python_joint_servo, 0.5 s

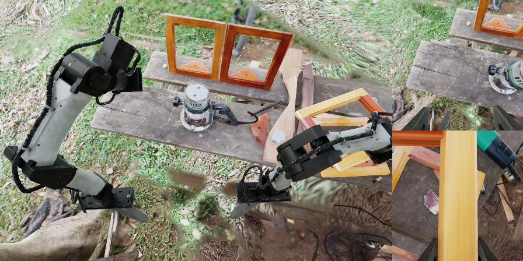R joints -76 81 70 -46 0 -6, 86 -663 185, 12 -53 -84, -95 -32 7, 41. L joints -38 85 112 -83 -23 -30, 291 165 351, 65 -1 -76, -2 -100 0, 69. Camera -187 -27 898, 47 -3 -88, -4 -100 1
right.servo_j([-1.328, 1.411, 1.226, -0.802, 0.009, -0.102])
right.gripper.move(0.041)
left.servo_j([-0.664, 1.491, 1.952, -1.441, -0.405, -0.522])
left.gripper.move(0.069)

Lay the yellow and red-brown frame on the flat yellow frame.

right.servo_j([-1.337, 1.488, 1.216, -0.759, -0.027, -0.054])
right.gripper.move(0.000)
left.gripper.move(0.070)
